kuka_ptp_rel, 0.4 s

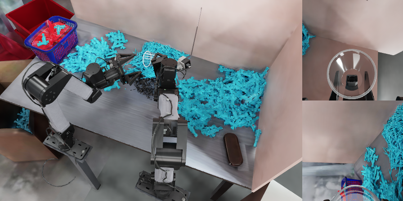R joints 22 86 55 17 -11 73, 429 -19 255, 81 54 -23, -7 -31 -95, 54. L joints -12 92 27 76 27 -112, 384 75 229, 76 -63 15, 7 31 95, 91. Camera -234 -290 1001, 51 24 -83, 42 -91 0

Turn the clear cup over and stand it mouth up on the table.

R: PTP_REL {A1 -0.18, A2 -0.03, A3 0.10, A4 -0.14, A5 -0.18, A6 -0.04}
R: GRIP(53.2)
L: PTP_REL {A1 -2.25, A2 3.43, A3 5.65, A4 -2.13, A5 -1.93, A6 0.53}
L: GRIP(91.6)
